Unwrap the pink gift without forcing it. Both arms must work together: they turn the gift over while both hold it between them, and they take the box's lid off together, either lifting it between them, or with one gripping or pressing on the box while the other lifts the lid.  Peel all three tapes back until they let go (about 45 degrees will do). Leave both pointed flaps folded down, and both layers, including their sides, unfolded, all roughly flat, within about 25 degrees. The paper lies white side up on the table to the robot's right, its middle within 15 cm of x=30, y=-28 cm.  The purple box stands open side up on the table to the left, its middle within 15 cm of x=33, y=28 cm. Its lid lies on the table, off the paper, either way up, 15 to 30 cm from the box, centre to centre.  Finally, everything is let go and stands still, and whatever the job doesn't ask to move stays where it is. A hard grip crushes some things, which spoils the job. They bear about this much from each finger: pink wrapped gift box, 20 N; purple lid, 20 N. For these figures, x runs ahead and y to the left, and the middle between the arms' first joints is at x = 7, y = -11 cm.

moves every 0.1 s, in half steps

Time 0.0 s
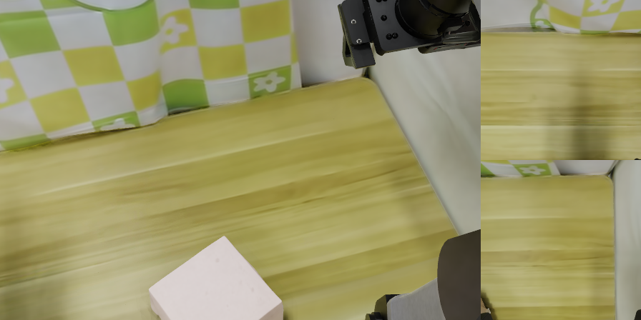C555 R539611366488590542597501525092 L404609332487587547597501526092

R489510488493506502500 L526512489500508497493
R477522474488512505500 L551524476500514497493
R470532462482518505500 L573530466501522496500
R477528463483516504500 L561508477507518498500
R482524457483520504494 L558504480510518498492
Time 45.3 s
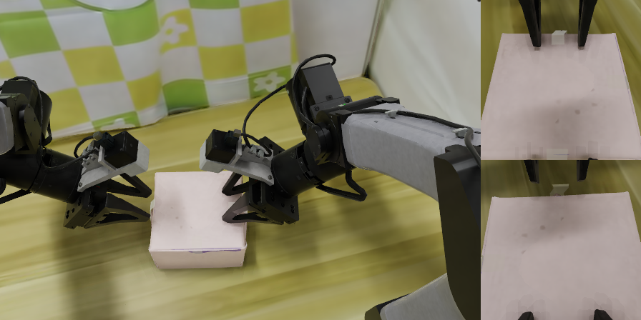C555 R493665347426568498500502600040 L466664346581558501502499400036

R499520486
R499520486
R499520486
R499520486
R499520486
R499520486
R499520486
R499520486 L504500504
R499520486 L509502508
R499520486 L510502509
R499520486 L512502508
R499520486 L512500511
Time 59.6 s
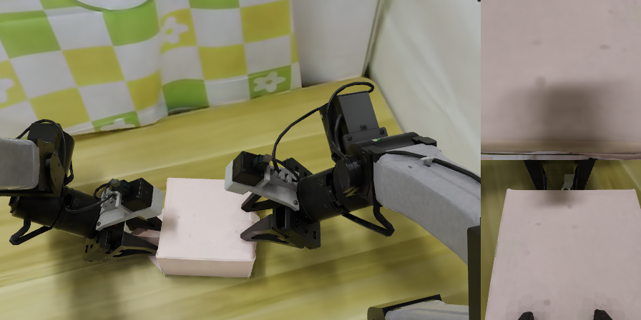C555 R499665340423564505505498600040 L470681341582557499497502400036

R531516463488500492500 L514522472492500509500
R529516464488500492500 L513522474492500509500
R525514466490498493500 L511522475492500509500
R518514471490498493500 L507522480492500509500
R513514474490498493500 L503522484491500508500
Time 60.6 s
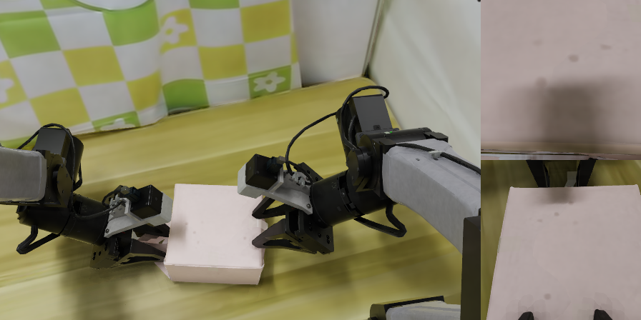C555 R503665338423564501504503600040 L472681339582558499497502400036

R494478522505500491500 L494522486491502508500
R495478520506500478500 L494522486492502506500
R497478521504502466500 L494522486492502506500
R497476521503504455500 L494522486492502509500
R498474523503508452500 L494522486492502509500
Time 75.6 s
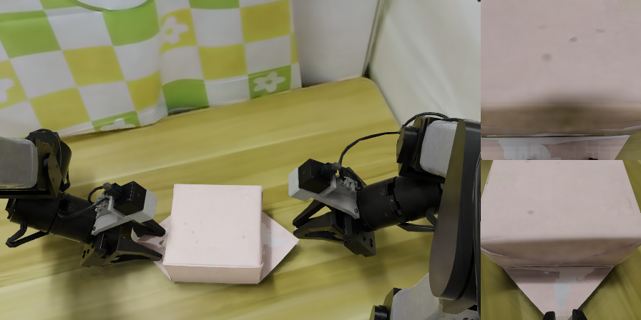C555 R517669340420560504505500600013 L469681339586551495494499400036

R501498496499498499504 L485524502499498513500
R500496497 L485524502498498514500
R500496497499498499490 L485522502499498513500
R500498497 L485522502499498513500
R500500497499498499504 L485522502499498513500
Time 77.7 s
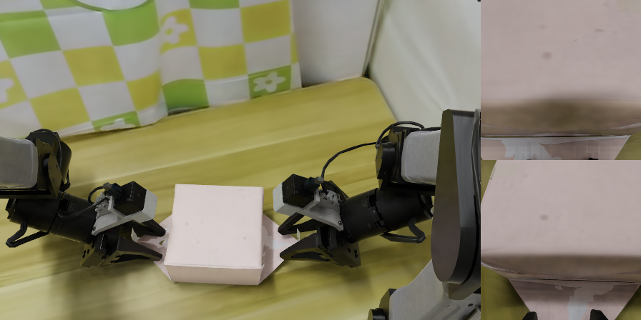C555 R512676338419559499500503600035 L469681339586551495494499400036

R488534519506508505500 L485524502499498513500
R492530517504506504500 L485522502499498513500
R499530510504504498500 L489508509499494513500
R506534503503502494500 L494494516501492511500
R504526498501500493500 L482470517502494513500
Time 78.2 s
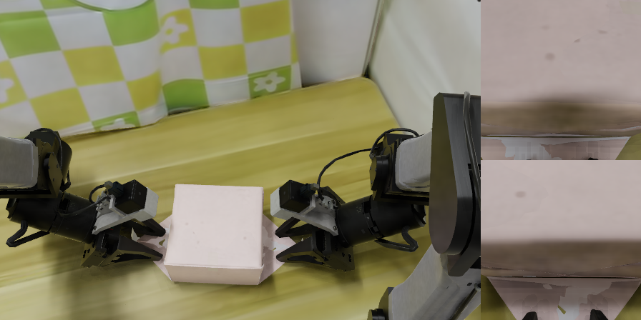C555 R511680339419558501503502600035 L469680339585552495495498400036

R504522498501500493500 L470448516503494511500
R505522497501500493500 L463420515505496507500
R505522497501500493500 L463394518506496503500
R505522497502500491500 L470388521511496494500
R507522498501500490500 L483400519506484500500
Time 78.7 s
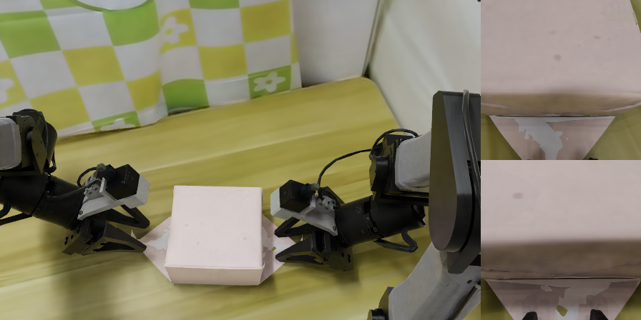C555 R511680339418558501503502600035 L464673339579561493496494400036

R507522498501500490500 L494418513497472506500
R507522498501500490500 L498428514491462510500
R507522498501500490500 L502436515486454512500
R507522498501500490500 L510446519487454515500
R507522498501500490500 L511450523488452516500
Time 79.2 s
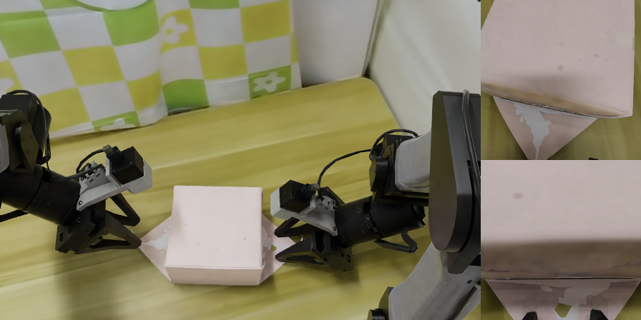C555 R511680339418558501503502600035 L463667337570571499517482403036

R507522498501500490500 L513450528490450518500
R507522498501500490500 L512450529492450517500
R507520498501500490500 L514450529492450517500
R507522498501500490500 L516452527492450517500
R507522498501500490500 L518452527494448516500
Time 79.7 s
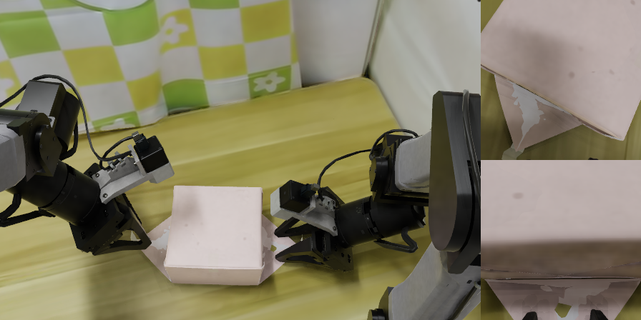C555 R511680339418558501503502600035 L465665335553585503545474415036

R507522498501500490500 L521448527494448516500
R507522498501500490500 L524444527497448516500
R507522498501500490500 L527442527497448516500
R507520498501500490500 L530442524497448516500
R507522498501500490500 L529442521494448516500
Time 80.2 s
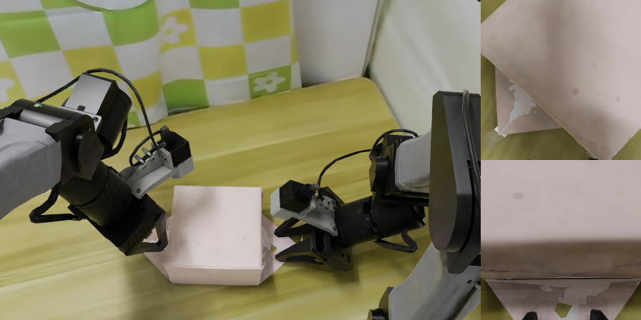C555 R511680339418558501503502600035 L470664334534594504570477433036

R507522498501500490500 L532446518492448515500
R507522498501500490500 L533454514489448515500
R507522498501500490500 L537466506485448516500
R507522498501500490500 L538472502484446518500
R507522498501500490500 L541472502485446516500
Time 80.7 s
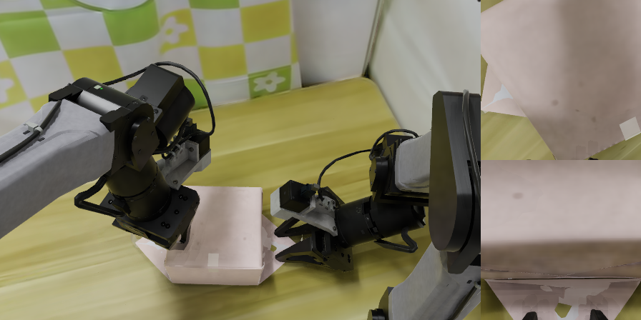C555 R511680339418558501503502600035 L476662332516599499588485456036

R507522498501500490500 L543472500485446516500
R507522498501500490500 L542474498487448515500
R507522498501500490500 L541476496488452513500
R507522498501500490500 L535476497489458509500
R507522498501500490500 L530476500492464506500
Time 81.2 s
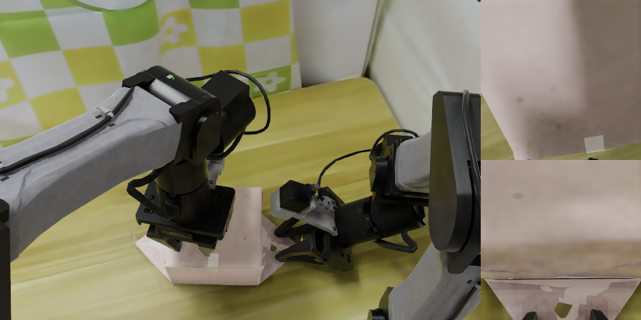C555 R511680339418558501503502600035 L483662329502600491598496480036

R507522498501500490500 L526476501495470503500
R507522498501500490500 L526478501496474502500
R507520498501500490500 L527478503496478499500
R507522498501500490500 L529478504496478499500
R507522498501500490500 L529478504497480497500
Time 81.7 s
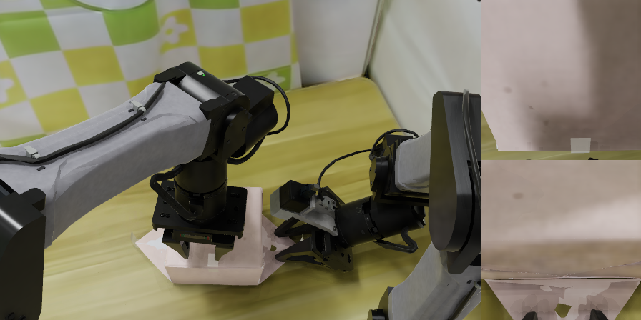C555 R511680339418558501503502600035 L485663327496599486600502491036

R507522498501500490500 L524476506500484494500
R507522498501500490500 L519476506501490493500
R508522497501500490500 L516476509502492491500
R507522498501500490500 L516476512504494490500
R507522498501500490500 L516476512504494490500
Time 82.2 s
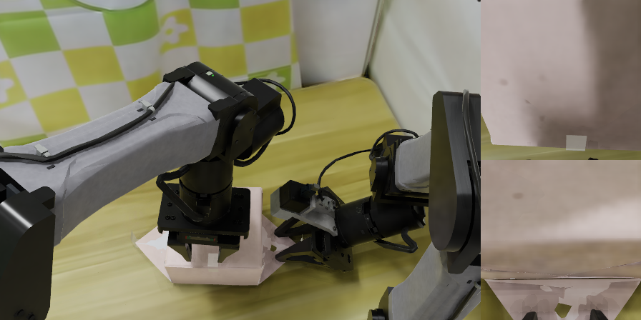C555 R511680339418558501503502600035 L486662326495599484600505496036

R507522498501500490500 L518476513504496490500
R507522498501500490500 L515480511504496490500
R507522498501500490500 L510488504501498493500
R508522497501500490500 L506494500
R507520498501500490500 L504494498
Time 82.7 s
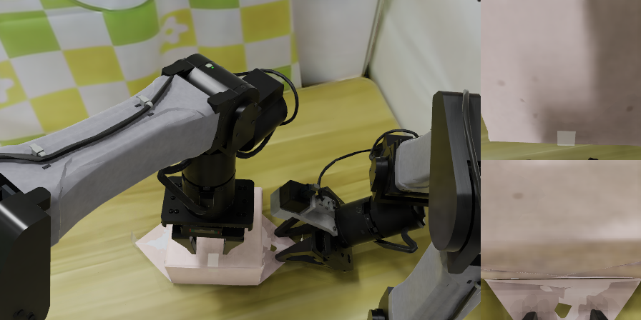C555 R511680339418558501503502600035 L488660328497599486600503497036

R507522498501500490500 L503494500
R507522498501500490500 L503496500
R507522498501500490500 L501496501
R508522497501500490500 L501496501
R507522498501500490500 L501496501
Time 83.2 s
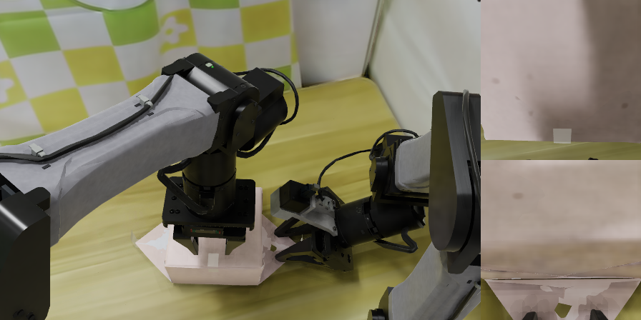C555 R511680339418558501503502600035 L488660328498599486600501497036

R508522497501500490500
R508522497501500490500
R507522498501500490500
R508522497501500490505 L500510497
R508522497499500489505 L501518496
R508522497499500489500 L501526496
R510524495499500489500 L500530494
R510522495499500489505 L503528500
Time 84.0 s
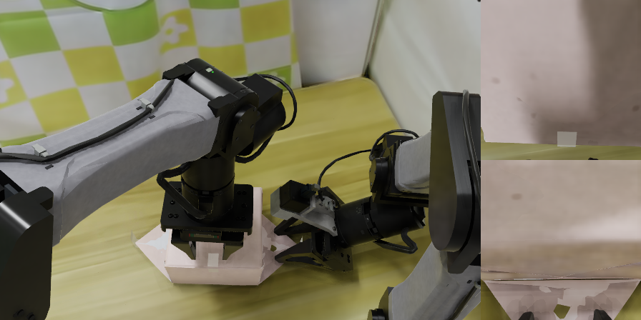C555 R511680340418557502503501600040 L487662327497599484600502497036

R508522494499500489505 L506524503
R510522495498500487507 L509522505504502496500
R509522492498498487500 L507522504
R511524491496498486500 L507522504
R511524488495498488500 L506522503
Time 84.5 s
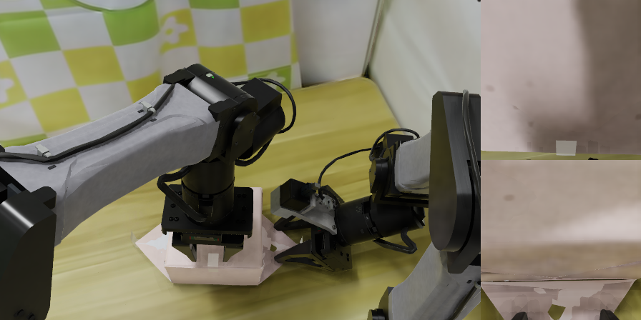C555 R511680340418557503504501600048 L488663327498599485600502497036

R511522488495498488500 L504524504
R511522488496498486500 L503528503503502500500
R511522488496498486500 L503526503503502500492
R511522488496498486500 L503522503503502500492
R511522488498498487500 L503520503503502500484
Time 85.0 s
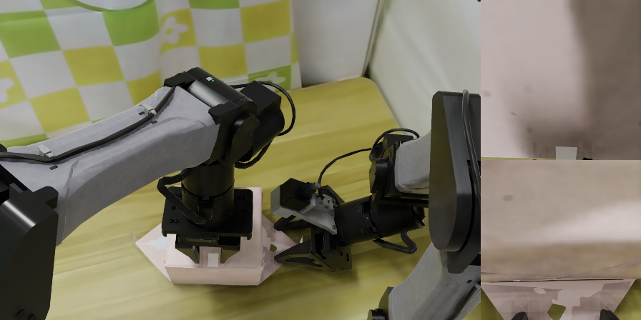C555 R511680340418557503504501600048 L488664327498599485600502497026

R511522488498496487500 L503520503501502501484
R511522488498496487500 L503520503501502501485
R511522488498498487500 L503520503501502501492
R511522488498498487500 L501520501
R511522488498498487500 L501516501
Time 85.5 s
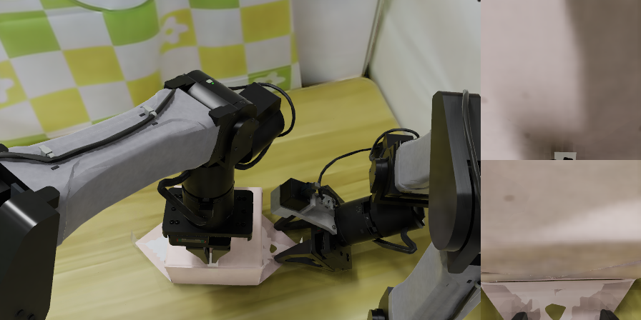C555 R511680340418557503504501600048 L488665327498599486600501497006

R511522488498496487500 L501512501
R511522488498496487500 L501512499
R511522488498498487500 L501512499
R511522488498498487500 L501512499
R511522488498498487500 L501510499
R511522488498498487500 L500510497
R511522488498496487500 L500510497
R511522488498496487500 L501510499
R511522488496498486500 L501510499
R511522488496498486500 L501510499
R511522488498498487500 L501510499
R511522488498496487500 L501510499
R511522488498496487500 L501510499
R511522488498498487500 L501510499
R511522488496498486500 L501510499
R511522488496498486500 L501510499
R511522488498496487500 L501504499
R511522488498496487500 L501496499
R511522488498496487500 L503496500499500499521
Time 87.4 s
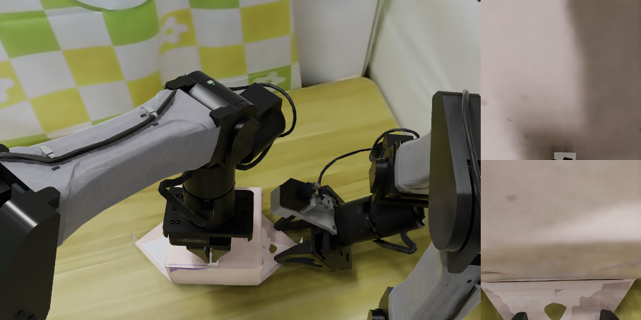C555 R511680340418557503504501600048 L487665327497599486600503497009

R511522488496498486500 L506494503500500497521
R511522488498498487500 L513498501500500494512
R511522488498498487500 L523500499497500489500
R511522488498496487500 L523502499497500489500
R511522488498496487500 L523504499497500489500
R511522488496498486500 L520508499495500490500
R511522488496498486500 L520514499495500490500
R511522488496496486500 L520512499495500490492
R511522488498496487500 L520512499495500490492
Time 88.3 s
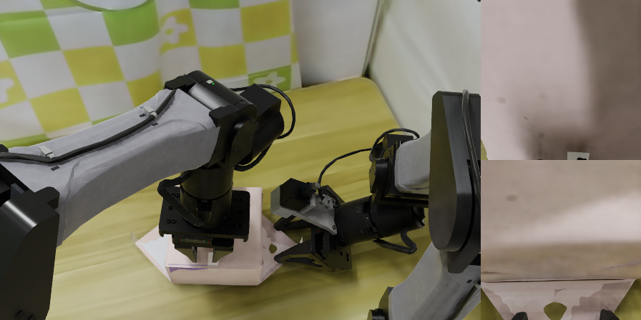C555 R511680340418557503504501600048 L486665327495599487600505497020

R511522488498496487500 L517512499495500493486
R511522488498498487500 L513512498497500495490
R511522488498498487500 L508512500497500497495
R511522488496496486500 L504512501
R511522488496496486500 L501512499
R511522488498498487500 L501512499
R511522488498498487500 L501512499
R511522488496496486500 L501512499
R511522488496496486500 L501512499
R511522488498498487500 L500512500
R511522488498498487500 L501512499
R511522488496496486500 L501512499
R511522488496496486500 L501512499
R511522488496498486500 L501512499
R511522488498498487500 L501512499
R511522488498496487500 L501512499
R511522488498496487500 L501512499
R511522488496498486500 L501512499
R511522488496498486500 L501512499
R511522488496498486500 L501504499
R511522488498496487500 L500496500
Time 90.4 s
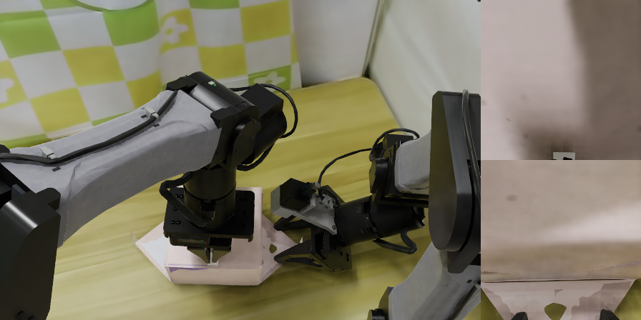C555 R511680340418557503504501600048 L488665327497599487600502496005

R511522488498496487500 L503494503497498503519
R511522488498496487500 L506494505499498504519
R511522488496498486500 L512498505499498501511
R511522488496498486500 L514502505
R511522488496496486500 L514504505
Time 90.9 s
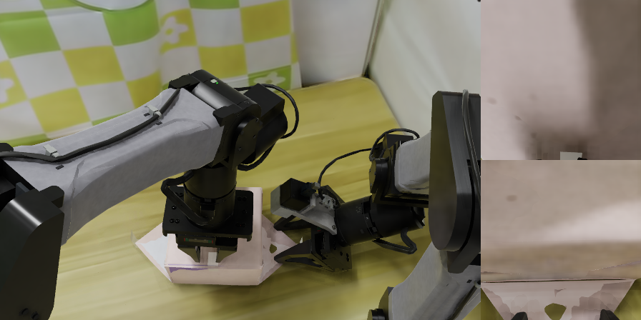C555 R511680340418557503504501600048 L487665327495599486600505496023

R511522488498496487500 L514504505
R511522488498496487500 L513510504499500499500
R511522488496498486500 L512516505497500500500
R511522488496498486500 L510516504497500500493
R511522488496496486500 L511514502497500500493
R511522488498496487500 L509514502
R511522488498496487500 L506514503
R511522488496496486500 L506514503
R511522488496498486500 L506514503
R511522488498496487500 L504514504
R511522488498496487500 L506514503
R511522488498496487500 L506514503
R511522488496498486500 L504514504
R511522488496498486500 L504514504
R511522488496496486500 L506514503497498503493
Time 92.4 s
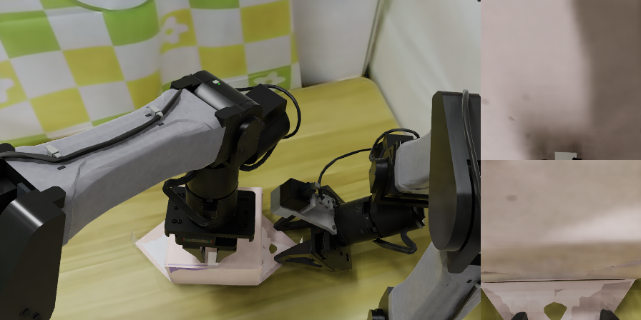C555 R511680340418557503504501600048 L488665327495599487600504496016

R511522488498496487500 L506514503497498503493
R511522488498496487500 L503514503
R511522488498498487500 L500514506
R511522488496496486500 L500514506
R511522488496496486500 L500514506
R511522488496498486500 L500514506
R511522488496498486500 L500514506
R511522488498496487500 L500514506
R511522488498496487500 L500514506
R511522488498496487500 L500514506
R511522488496498486500 L500514506
R511522488496498486500 L500514506
R511522488498496487500 L500514506
R511522488498496487500 L500514506
R511522488498496487500 L500514506
R511522488496498486500 L500514506
R511522488496496486500 L500514506
R511522488496496486500 L500514506
R511522488498496487500 L500514506497498503517
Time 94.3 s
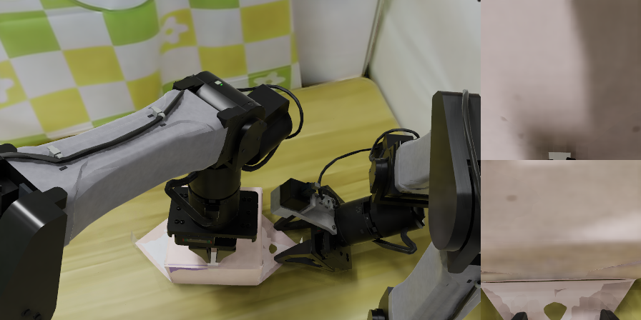C555 R511680340418557503504501600048 L488665327495599487600504496012

R511522488496498486500 L500514506497498503517
R511522488496498486500 L503514503496498502510
R511522488496496486500 L511516502494498497500
R511522488498496487500 L511516502494498497500
R511522488498496487500 L511516502494498497500
R511522488496498486500 L511516502496498496500
R511522488496496486500 L511516502494498497500
R511522488496496486500 L513516504496498496500
R511522488498496487500 L511516502496498496500
R511522488498498487500 L511516502494498497500
R511522488496498486500 L511516502494498497500
R511522488496496486500 L511516502494498497500
R511522488498496487500 L511516502496498496500
R511522488498496487500 L511516502496498496500
R511522488496498486500 L511516502494498497500
R511522488496496486500 L511516502494498497500
R511522488496496486500 L513516504496498496500
R511522488498496487500 L511516502496498496500
R511522488498498487500 L511506502494498497500
R511522488496496486500 L511498502494498497500
R511522488496496486500 L513496498495498493500
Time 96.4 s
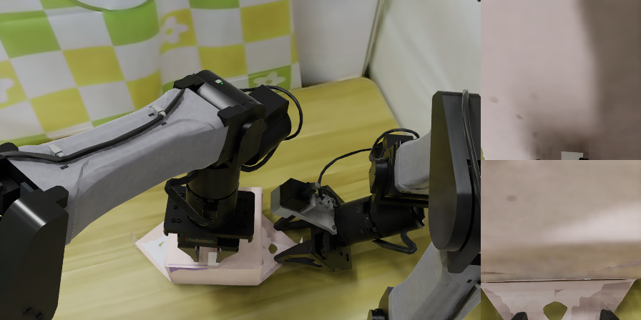C555 R511680340418557503504501600048 L487665327492599487600507495025

R511522488496498486500 L512496495497498489500
R511522488496498486500 L514498496498498487500
R511522488496496486500 L512500495497498489500
R511522488498496487500 L511502494497498489500
R511522488498496487500 L511504494497498489500
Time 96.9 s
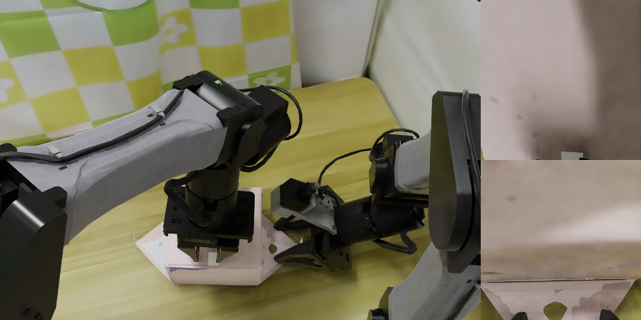C555 R511680340418557503504501600048 L487665327493599488600507495025

R511522488496496486500 L511510494495496490500
R511522488496496486500 L511514494495496493500
R511522488496496486500 L511516494494498495500
R511522488496496486500 L511516494493498493500
R511522488496498486500 L511516494493498493500
R511522488496498486500 L511516494494498495500
R511522488498496487500 L511516494494498495500
R511522488498496487500 L511516494493498493500
R511522488498496487500 L511516494493498493500
R511522488496496486500 L511516494494498495500
R511522488496496486500 L511516494494498495500
R511522488496496486500 L511516494494498495500
R511522488496496486500 L509516492493498493500
R511522488498496487500 L511516494493498493500
R511522488496498486500 L511516494494498495500
R511522488496496486500 L511516494494498495500
R511522488496496486500 L505502497493498493500
R511522488498496487500 L501486501493498493500
R511522488496498486500 L507482498494498492500
R511522488496496486500 L514478496495498490500
R511522488496496486500 L514480496495498490500
R511522488498496487500 L513482498497496492500
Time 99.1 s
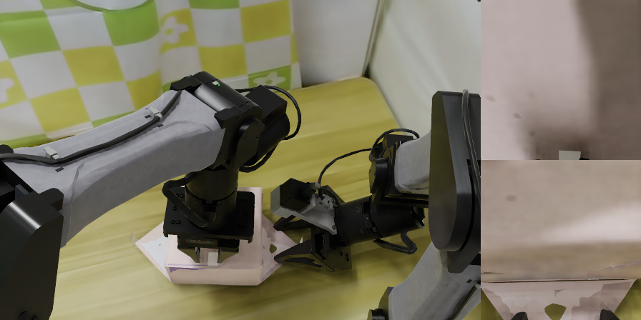C555 R511680340418557503504501600048 L487665327494599487600506496025

R511522488496496486500 L510486498497498492500
R511522488496496486500 L506492503
R511522488496496486500 L503494503
R511522488496498486500 L500498503
R511522488496496486500 L497500500
